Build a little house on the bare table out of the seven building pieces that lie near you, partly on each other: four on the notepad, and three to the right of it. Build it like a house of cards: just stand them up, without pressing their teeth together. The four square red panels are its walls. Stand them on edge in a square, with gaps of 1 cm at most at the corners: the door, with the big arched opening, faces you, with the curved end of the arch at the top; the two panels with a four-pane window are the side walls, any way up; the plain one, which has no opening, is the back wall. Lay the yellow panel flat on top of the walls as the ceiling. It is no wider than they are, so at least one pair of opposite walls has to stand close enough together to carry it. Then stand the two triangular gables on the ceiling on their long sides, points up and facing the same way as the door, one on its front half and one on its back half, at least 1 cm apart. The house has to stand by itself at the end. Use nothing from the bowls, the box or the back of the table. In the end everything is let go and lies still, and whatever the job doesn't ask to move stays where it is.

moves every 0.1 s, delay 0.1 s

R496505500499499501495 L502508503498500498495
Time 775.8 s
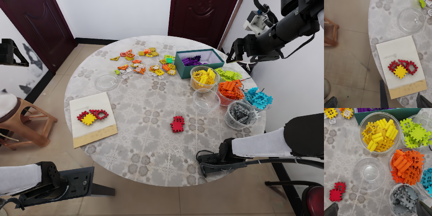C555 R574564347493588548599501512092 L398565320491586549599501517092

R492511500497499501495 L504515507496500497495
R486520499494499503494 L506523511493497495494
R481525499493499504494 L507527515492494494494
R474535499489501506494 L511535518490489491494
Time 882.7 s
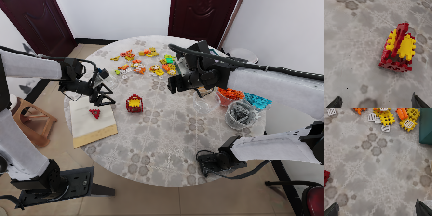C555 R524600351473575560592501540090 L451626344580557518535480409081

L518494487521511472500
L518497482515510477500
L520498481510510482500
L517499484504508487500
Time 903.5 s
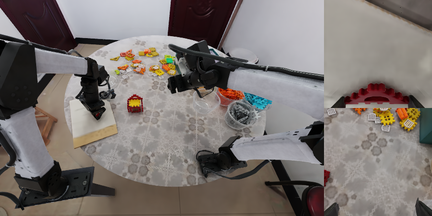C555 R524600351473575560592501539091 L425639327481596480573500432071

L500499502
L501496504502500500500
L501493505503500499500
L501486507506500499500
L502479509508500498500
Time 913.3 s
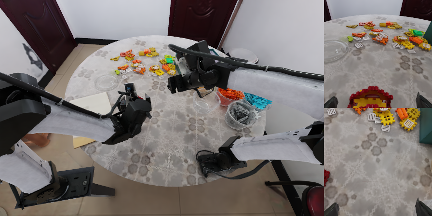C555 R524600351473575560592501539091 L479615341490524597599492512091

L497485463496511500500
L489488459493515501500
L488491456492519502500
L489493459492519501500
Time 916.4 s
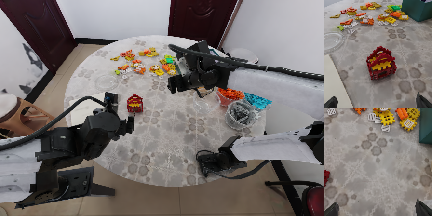C555 R524600351473575560592501539091 L470609315517540590598501481091

done
